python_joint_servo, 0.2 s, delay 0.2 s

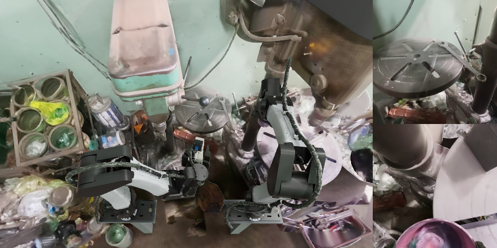R joints -7 81 62 -43 15 31, 335 -319 101, 43 -30 -85, -64 -77 -5, 62. L joints -78 88 24 43 -60 -18, 210 -43 84, 95 -27 -18, -28 -96 -1, 51. Camera -184 -11 817, 56 3 -83, 1 -100 -3
right.servo_j([-0.114, 1.414, 1.090, -0.754, 0.254, 0.533])
right.gripper.move(0.062)
left.servo_j([-1.356, 1.537, 0.421, 0.744, -1.050, -0.317])
left.gripper.move(0.051)

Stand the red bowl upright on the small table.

right.servo_j([-0.110, 1.409, 1.056, -0.759, 0.311, 0.539])
right.gripper.move(0.056)
left.gripper.move(0.050)
